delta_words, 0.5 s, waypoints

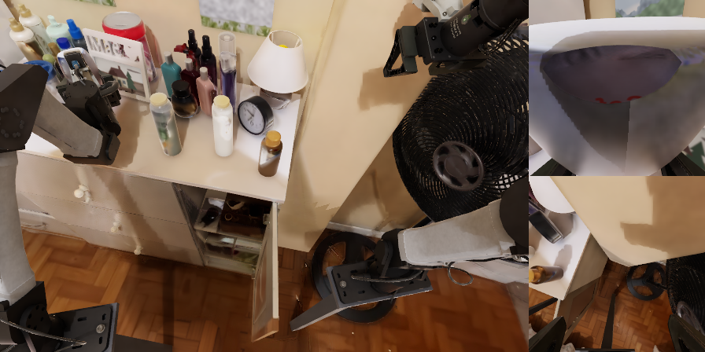R 285 248 417, -10 88 46, 98 0 20, 92. L -407 438 573, -53 -7 85, 85 3 53, 70. Camera 557, 8 82 57, 100 -9 0

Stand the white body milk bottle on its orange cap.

L left 1 down 7 away 5 tipnear 1 tipleft 1 close 41
